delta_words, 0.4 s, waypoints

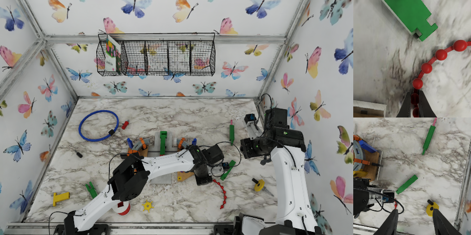R 274 650 376, -7 91 42, 98 0 18, 51. L 130 868 344, 26 97 3, 16 -1 -99, 12. Camera 883, 0 78 63, 100 0 0

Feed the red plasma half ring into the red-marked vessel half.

R right 0 open 1 L right 1 up 1 tipaway 0 open 17
